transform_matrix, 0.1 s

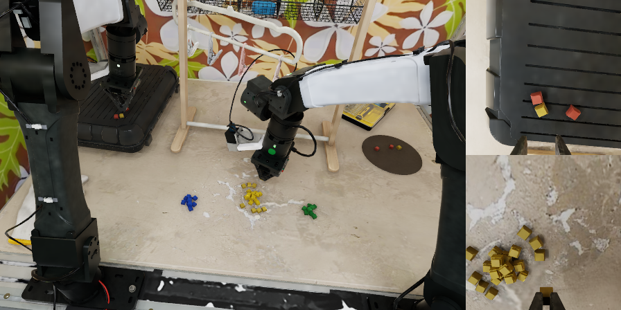R 269 -12 47, 3 13 -99, 93 -36 -2, 7. L 396 356 126, 0 22 -97, 100 5 1, 24. Camera -162 38 539, 70 4 -71, 9 -100 3
right matrix: 0.363 0.931 0.028 0.269 0.923 -0.363 0.129 -0.012 0.130 -0.020 -0.991 0.047; gripper: 0.007
left matrix: -0.047 0.999 0.000 0.396 0.974 0.045 0.223 0.356 0.223 0.011 -0.975 0.126; gripper: 0.024

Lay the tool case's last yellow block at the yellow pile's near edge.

right matrix: 0.349 0.936 0.052 0.270 0.927 -0.353 0.127 -0.007 0.137 0.004 -0.991 0.046; gripper: 0.002
left matrix: -0.063 0.998 0.003 0.397 0.974 0.061 0.218 0.361 0.218 0.017 -0.976 0.125
